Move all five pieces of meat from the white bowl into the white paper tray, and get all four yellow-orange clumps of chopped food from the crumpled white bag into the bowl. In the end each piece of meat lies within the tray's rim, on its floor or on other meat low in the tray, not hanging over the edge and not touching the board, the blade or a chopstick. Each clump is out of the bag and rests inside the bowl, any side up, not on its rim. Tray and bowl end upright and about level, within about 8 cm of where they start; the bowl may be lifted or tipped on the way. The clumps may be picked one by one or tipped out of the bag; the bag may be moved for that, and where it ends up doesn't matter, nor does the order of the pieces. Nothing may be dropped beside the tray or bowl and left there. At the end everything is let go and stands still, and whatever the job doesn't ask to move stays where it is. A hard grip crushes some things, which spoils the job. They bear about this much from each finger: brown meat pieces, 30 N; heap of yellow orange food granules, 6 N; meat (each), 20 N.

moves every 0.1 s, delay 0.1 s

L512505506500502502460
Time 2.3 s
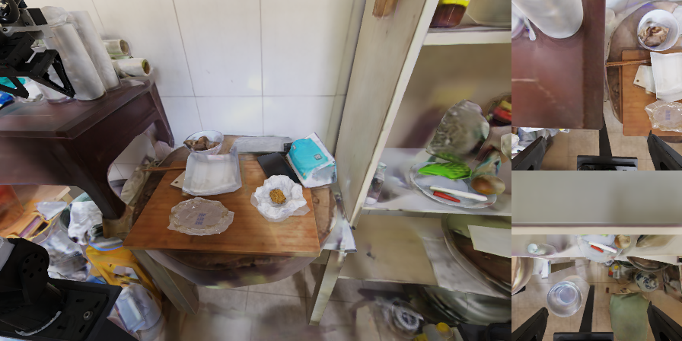C539 R617527326505589545599500489092 L396532350509590542600494492092

L524511511500503504460
L533515516501504505460
L534516517500502506476
L532517517500501507488
L520512513501499506500
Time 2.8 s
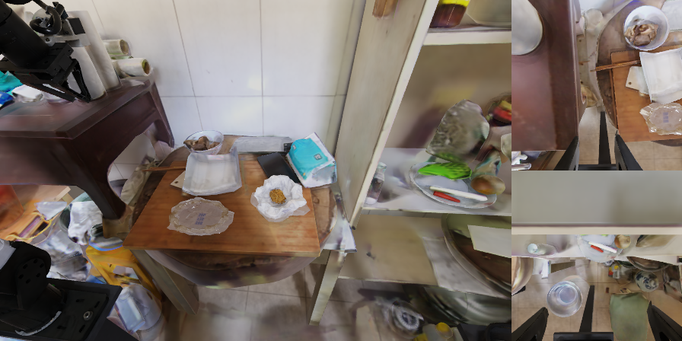C539 R617527326505589545599500489092 L408537354508591541599498483030

L519512513501498506500
L524512515502500506500
L532516518501502507500
L522513513500500506500
L521512514501500506500
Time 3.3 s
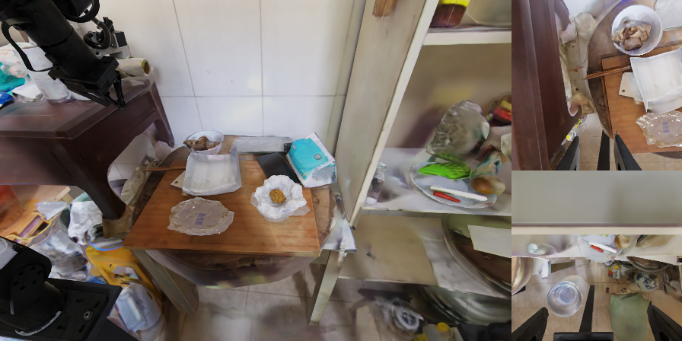C539 R617527326505589545599500489092 L420543360503591540597506478029

L525511517503501506500
L532514520503502506500
L523510516503501505500
L523508517503501505500
L527506519505502505500
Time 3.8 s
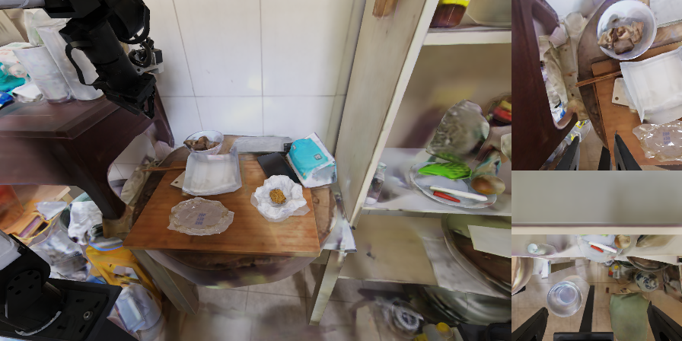C539 R617527326505589545599500489092 L430551364498592539596513474029

L535510523505503506500
L526503519505502504500
L525502520506502504500
L528501523507502503500
L536506526506504504500
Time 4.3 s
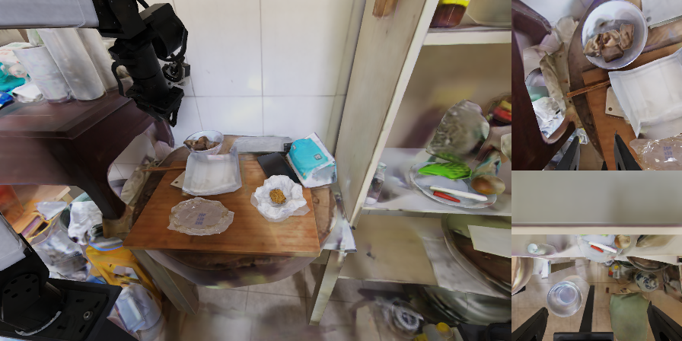C539 R617527326505589545599500489092 L440558370493592539593521468029

L527505520505503504500
L527505520505502504500
L530504523506503504500
L536508525506504504500
L527507519505503503500
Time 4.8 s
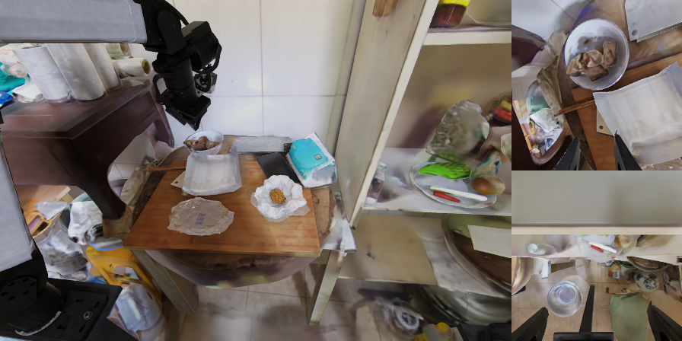C539 R617527326505589545599500489092 L452565376488591540589527463029

L524509521505503504500
L524511525506504504500
L526515528506505504500
L520513521504505504500
L513510519504503502500
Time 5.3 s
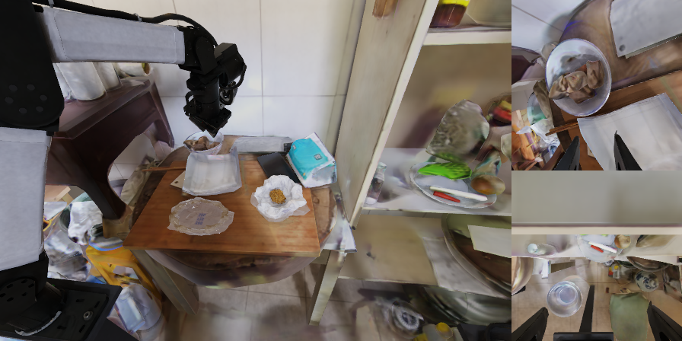C539 R617527326505589545599500489092 L460575383485590541585533460029

L509506519505502500500
L507506519505501500500
L504507517503501501500
L502507515
L503504515503501500500
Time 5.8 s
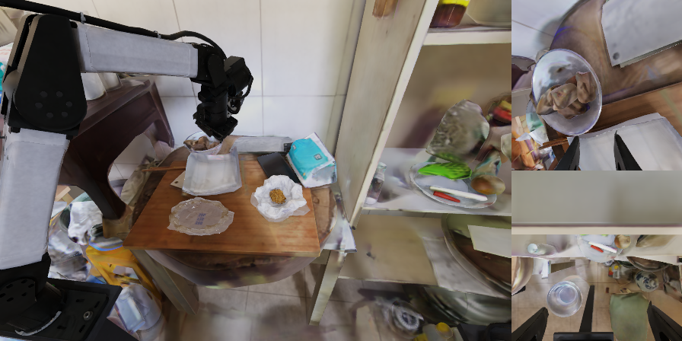C539 R617527326505589545599500489092 L463581386484589542584535458029

L502501515504500499500
L500501515503500499500
L498504514
L498506513
L499504511
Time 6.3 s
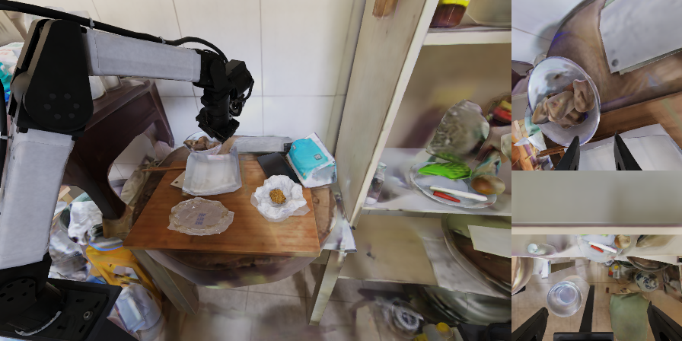C539 R617527326505589545599500489092 L463583389485589544584535458029

L499502509
L499500509
L499500509
L500500508
L500499507
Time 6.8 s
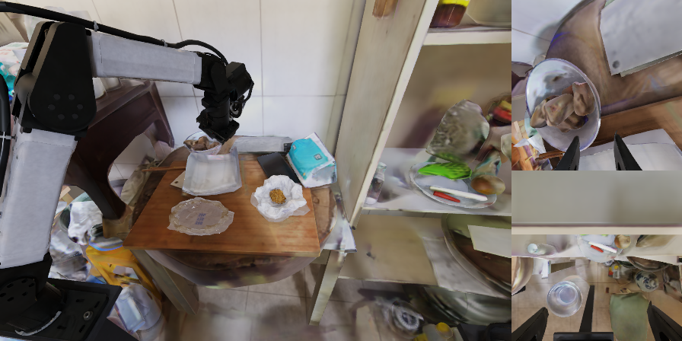C539 R617527326505589545599500489092 L463584390485589543584535458029

L501496506
L502495505
L501496503
L501498501
hold
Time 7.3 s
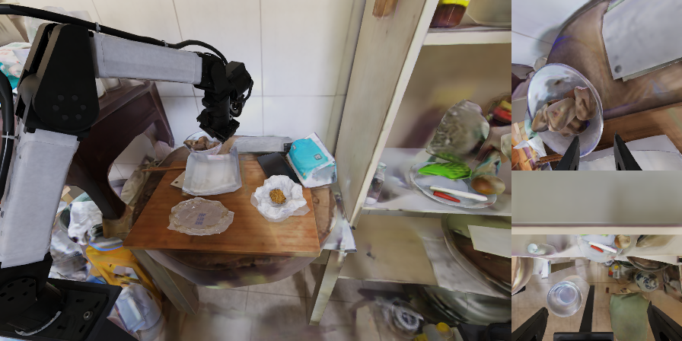C539 R617527326505589545599500489092 L463584391486588544584535458029

hold
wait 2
L498509504
L497516507
L496521508
L493522505
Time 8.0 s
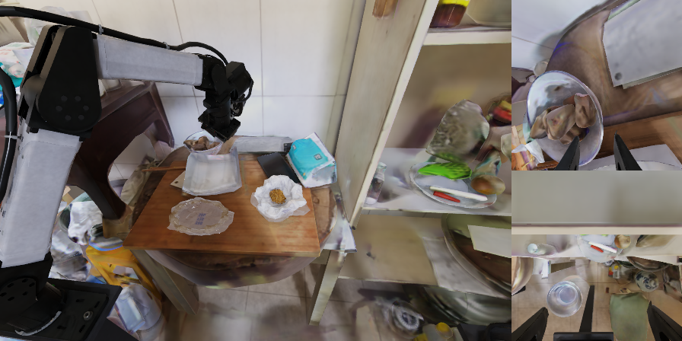C539 R617527326505589545599500489092 L464585394487588547584534459029

L494521502498500502500
L495518500498500502500
L494518498497500503500
L493520497497501503500
L493519499497500502500
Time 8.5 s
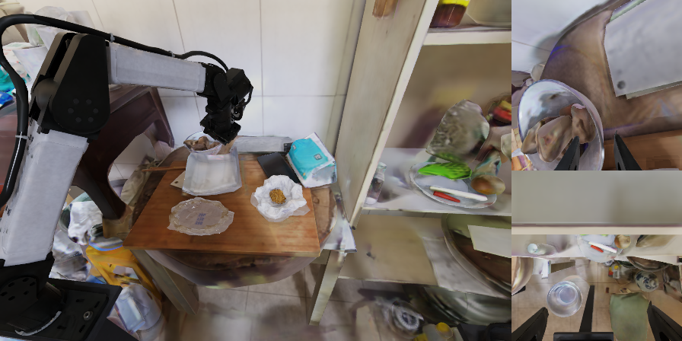C539 R617527326505589545599500489092 L464590397487587547585535459029

L492518498497500502500
L493518496496500503500
L494516494496501503500
L495513493497501502500
L495511493497500502500
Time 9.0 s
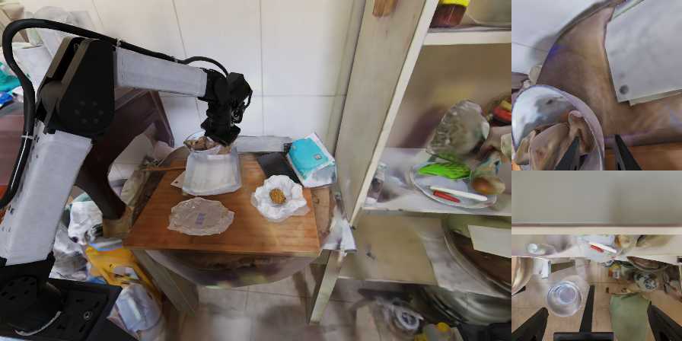C539 R617527326505589545599500489092 L463592399487587547584535459029

L495511493497500502500
L495510493497500502500
L495509493497500502500
L497505495
L498502498
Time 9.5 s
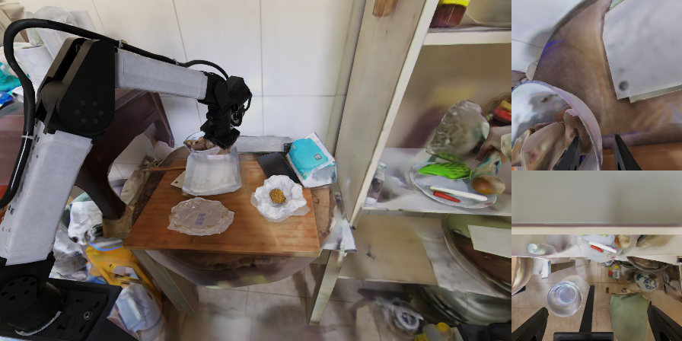C539 R617527326505589545599500489092 L462594397485588546584535459029

L499501498499500500471
L499501499499500500471
L500501498499500500492
hold
hold
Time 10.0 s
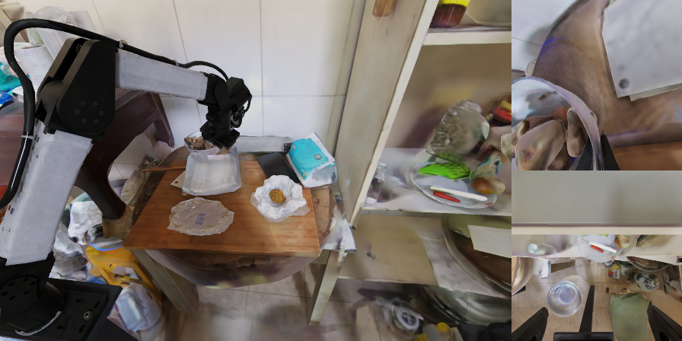C539 R617527326505589545599500489092 L462595397485588545584536459005

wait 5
L504491506503500498496
L508483511505500496496
L507470510505500496496
L506458509505500496496
L504439510507500496496
L502423511510500496496
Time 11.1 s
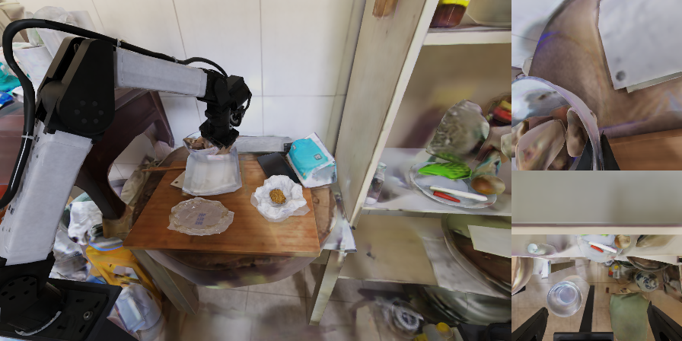C539 R617527326505589545599500489092 L462593395485590541583534456005

L502431514512499495496
L503441516513499495496
L502450515512499495496
L502453514512499495496
L502455514512499495496
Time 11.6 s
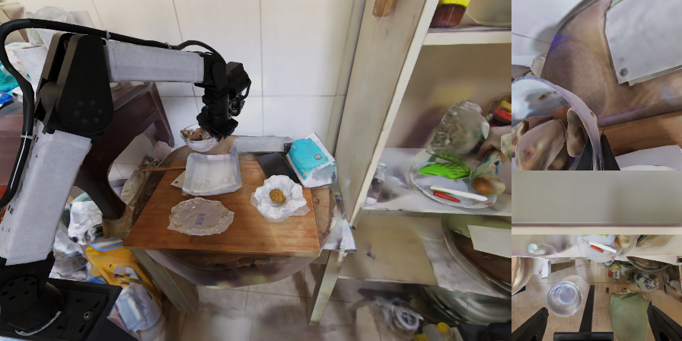C539 R617527326505589545599500489092 L462586395485591540583533456005

L502455513512499496496
L502458512511499496496
L500466509509499497496
L499481506506499499496
L498497503
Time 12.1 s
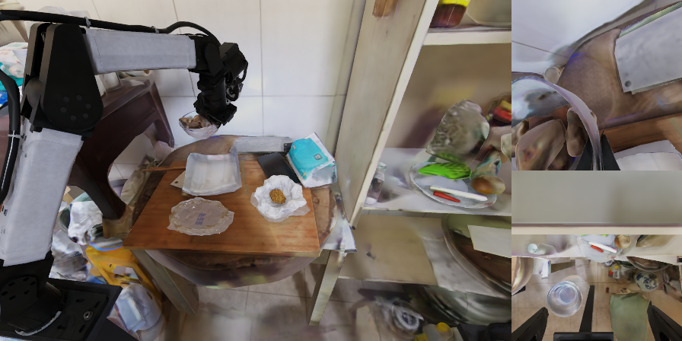C539 R617527326505589545599500489092 L463575398489587548585533459005

L499506501
L499508499
L500508499
L500508499
L499508499
L499508499
L499508499
L499508499
L499508498
L499508498
L499508498
L499507499
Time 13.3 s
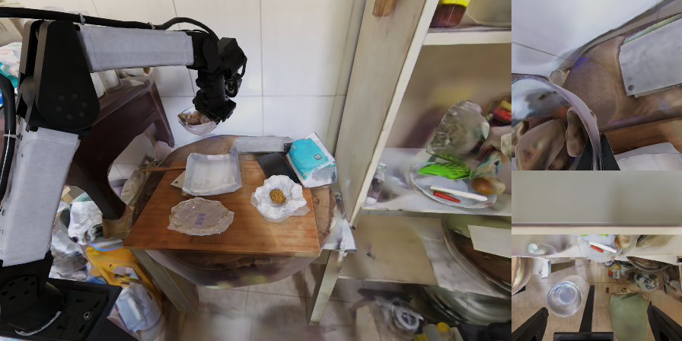C539 R617527326505589545599500489092 L462573398489586550586534461005

L500505499
L500504500
L500504500
L500503500
hold
hold
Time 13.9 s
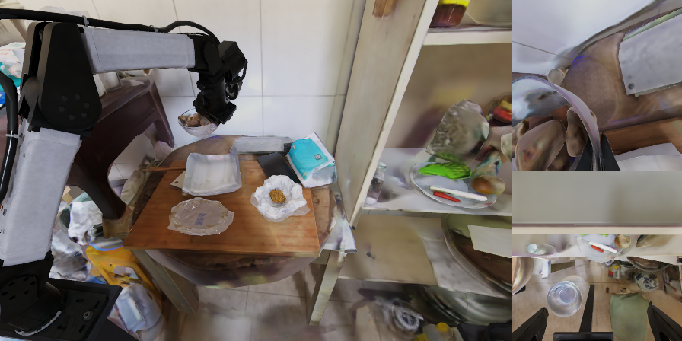C539 R617527326505589545599500489092 L462575398488586549585534460005

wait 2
L507496488498500497496
L514494477497499495496
L521490465495498491496
L528485458495497488496
L534476454496497485496
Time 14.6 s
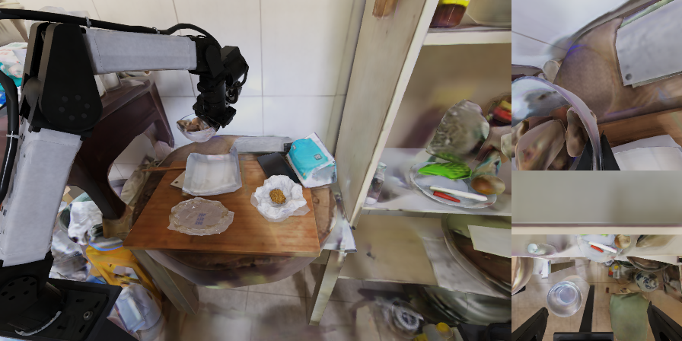C539 R617527326505589545599500489092 L462578393487589543586532460005

L529471465500497485496
L526467466500496485496
L524469462499495485496
L527471456497495484496
L524474462497497486496
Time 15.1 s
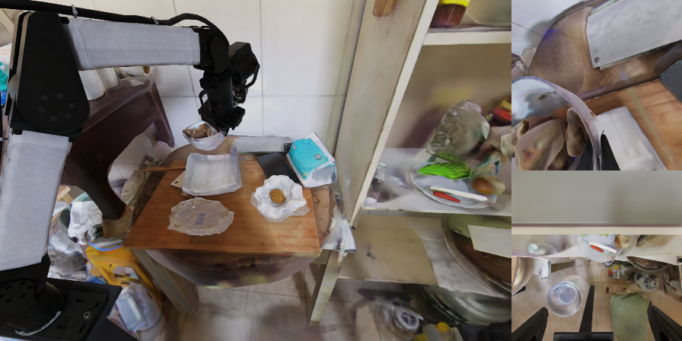C539 R617527326505589545599500489092 L471575381495592539590521463005

L524475461497497485496
L523475458496496485496
L526474453495495484496
L524475460496497486496
L524475459494496482496
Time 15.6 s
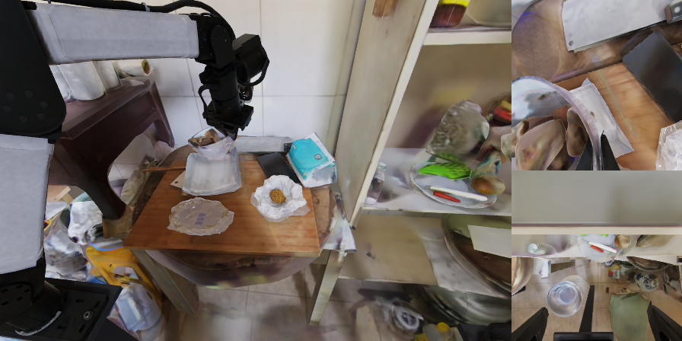C539 R617527326505589545599500489092 L479571368504594534594509466005

L523475457492495478496
L519477464493496481496
L518477471492497477496
L515479477492497474496
L510481481490498471496
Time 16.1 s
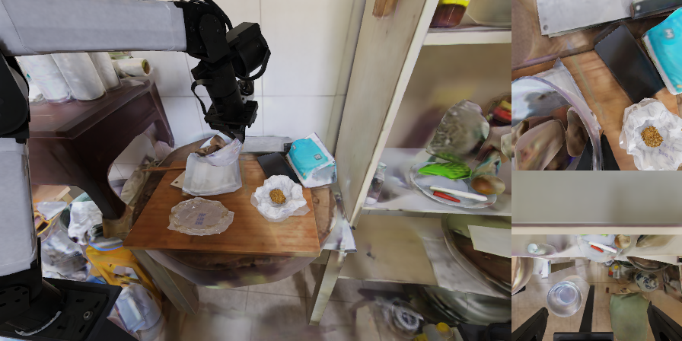C539 R617527326505589545599500489092 L485568358519594529595490471005

L505481485489498470496
L500481489488499470496
L500482488488500471496
L501482485488503471496
L503482483489504470496
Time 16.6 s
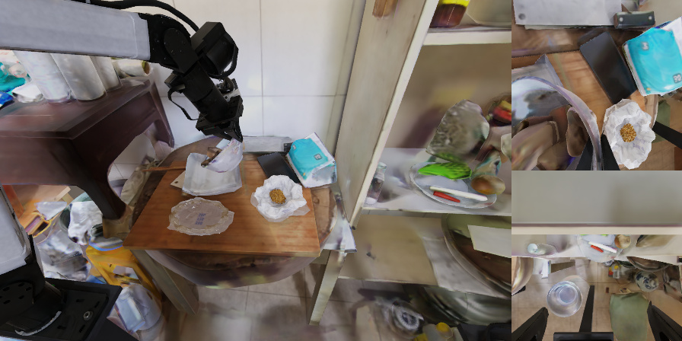C539 R617527326505589545599500489092 L484569359545586524589460479005

L502481483490505471496
L502480483490505472496
L503479483490506474496
L503478483491506474496
L504477483492507475496
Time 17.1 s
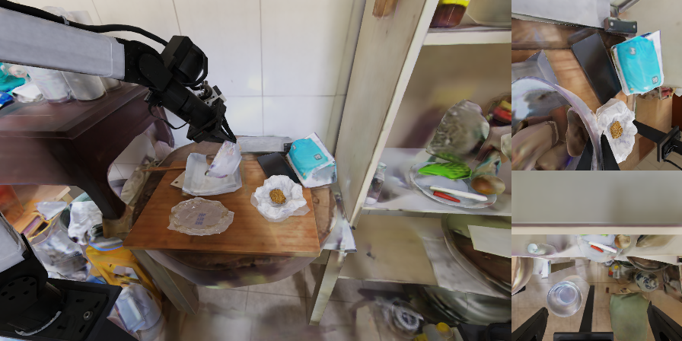C539 R617527326505589545599500489092 L480570360565573519576437485005

L504477482492507476496
L505476482492507478496
L505476482493507479496
L505475483494507479496
L504475483494507479496
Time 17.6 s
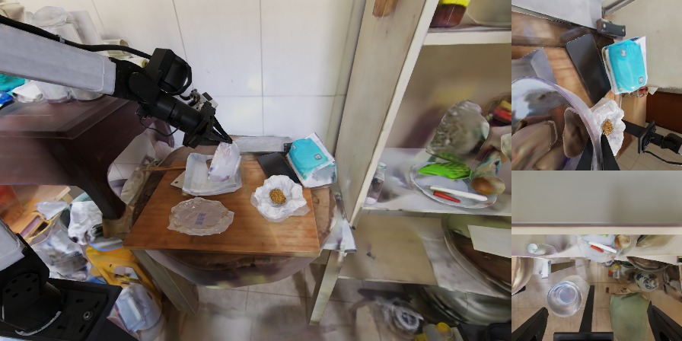C539 R617527326505589545599500489092 L478572361577562517564424489005

L503475482494507480496
L503476482494508481496
L503475482494508481496
L504475483495508481496
L503475482495508481496
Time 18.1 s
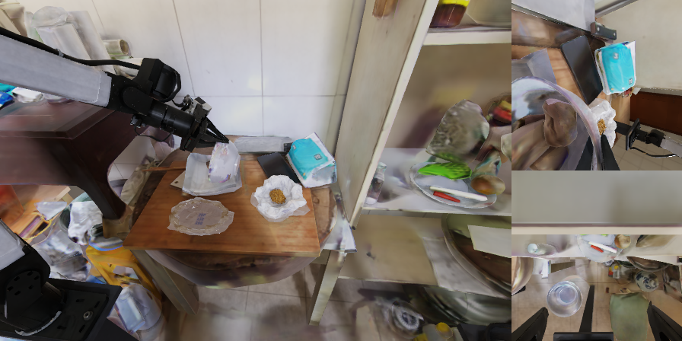C539 R617527326505589545599500489092 L476572362584552516553416493005

L503475482494509482496
L503475481494509481496
L503474482495509481496
L503476481494509481496
L502477480493510481496
